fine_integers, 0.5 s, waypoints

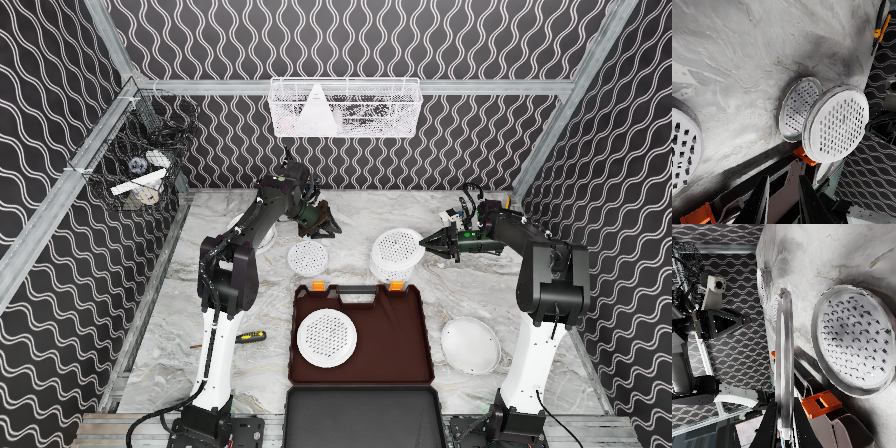R 434 -193 117, 16 93 -33, -9 -32 -94, 12. L 465 52 134, 5 -69 -72, 7 -72 69, 25. Camera -123 48 879, 64 0 -77, 0 -100 0
43445,-19269,11673,-19011,1894,-937,1167,46519,5242,13413,23788,1098,216,2513

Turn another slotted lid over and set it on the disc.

44596,-17949,5322,-18311,1861,-1040,0,45543,-7700,9097,23848,1088,206,636
